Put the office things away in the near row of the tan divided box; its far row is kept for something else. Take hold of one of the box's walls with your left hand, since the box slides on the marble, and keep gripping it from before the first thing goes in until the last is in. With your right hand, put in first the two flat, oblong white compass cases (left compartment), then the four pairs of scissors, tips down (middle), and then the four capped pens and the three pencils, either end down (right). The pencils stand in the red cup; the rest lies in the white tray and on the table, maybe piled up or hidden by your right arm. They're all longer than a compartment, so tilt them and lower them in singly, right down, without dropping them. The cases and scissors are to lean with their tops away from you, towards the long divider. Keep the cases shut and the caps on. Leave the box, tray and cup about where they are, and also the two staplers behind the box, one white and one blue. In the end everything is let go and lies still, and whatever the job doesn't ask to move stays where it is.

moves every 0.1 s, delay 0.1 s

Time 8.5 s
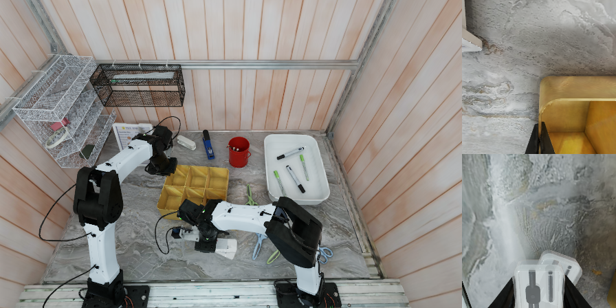C551 R472714323483599498507503600046 L429705394501598518600501492003

R502503500 L496502501
R501500501501500500490 L496502501
R501500501 L496502501
R500497502501500501490 L496502501
R498495503 L496502501
R498495503 L497502501
R498495503 L497502501
R499496502 L497502501
R500497502 L497502501
R500498502 L497502501
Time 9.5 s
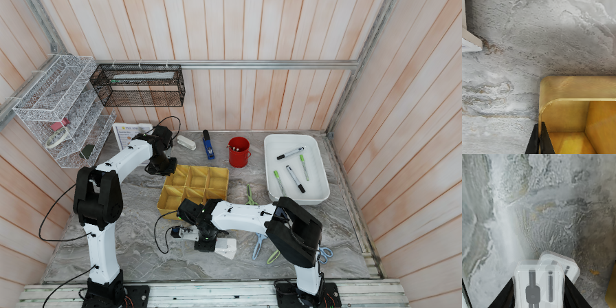C551 R472714323483598499507503600046 L429705394501598518600500492003

R500498502 L497502501
R500498502 L498502500
R500498502 L499502500
R500498502
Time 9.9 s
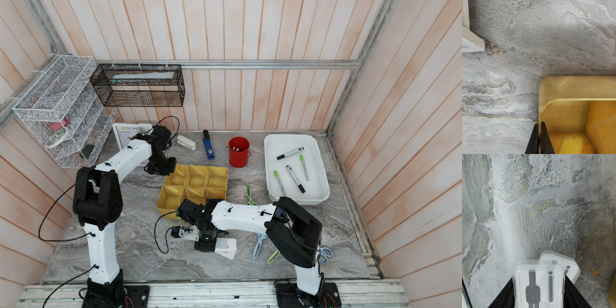C551 R472714323483599499507503600046 L428705394501598518600500493003

R500498502
R500498502
R500498502 L500502500
R500498502
R500498502
R500498502
R500498502
R500498502
R500498502
R500498501
R500498501
R500498501
R500498501
R500498501
R500498501
R500498501
R502489501501503500490 L501503497499500501498
R504479500501505500490 L501504493498501502498
R499467504503510505490 L501504494498501502498
R493460509505515510490 L502504494
R490462512506519513490 L502504494
R490467514507522513490 L502504493
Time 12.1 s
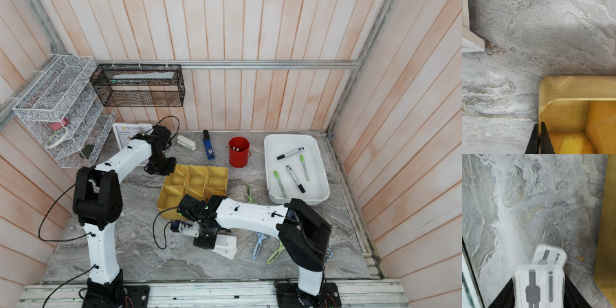C551 R471705325477597504514499599046 L428705394501598518600500493003

R487471518507523514490 L502504494
R485473521508524515490 L502504493
R482473523508524516490 L502504494
R480472525509524516490 L502504494
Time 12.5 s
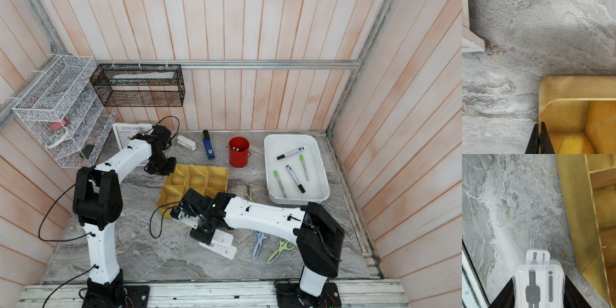C551 R468695330467593518537495593046 L428705394501598518600500493003

R478471526509524517490 L502504494
R475469528510524518490 L502504494
R473465530511523520490 L502504493
R471463532512523521490 L502504493
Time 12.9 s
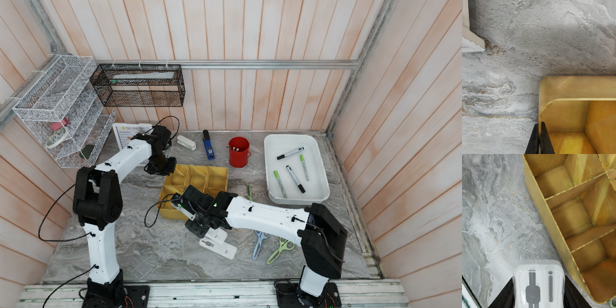C551 R465690336463588530554494584046 L428705394501598518600500493003

R472464532512524521490 L502504494
R472466533512524521490 L502504494
R472469532511524521490 L502504494
R473473533510524520490 L502504494
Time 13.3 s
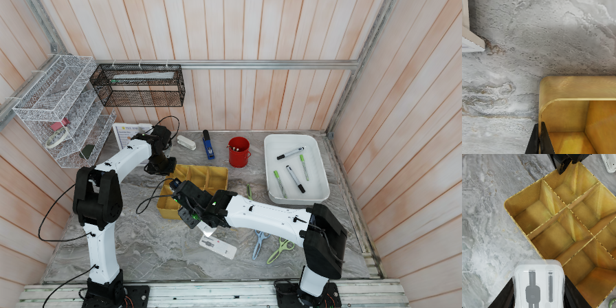C551 R459681344458577547571495571046 L428705394501598518600500493003

R474478533510524520490 L502504494
R475480532510524520490 L502504494
R477481531510524520490 L502504493
R477480530510524520490 L502504494
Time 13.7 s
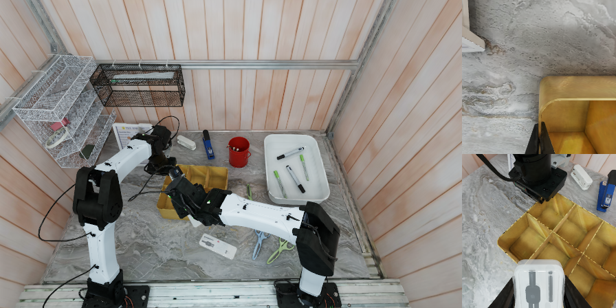C551 R454676352459567562584501554046 L428705394501598518600500493003

R478481530510523520490 L502504494
R479482529510523520490 L502504494
R481485527511523520490 L502504494
R482487525511522519490 L502504494
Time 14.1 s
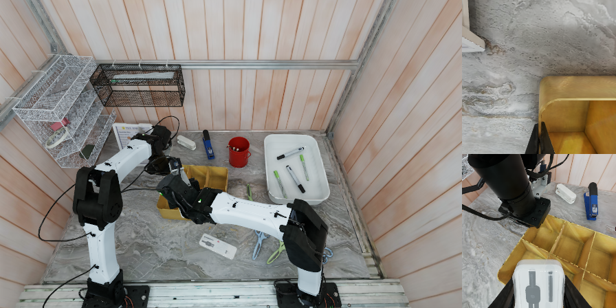C551 R450672360464556575592510537046 L428705394501598518600500493003

R486490518509517516490 L502504494
R487490516509516515490 L502504494
R488490515510516514490 L502504494
R486491515510515514490 L502504494
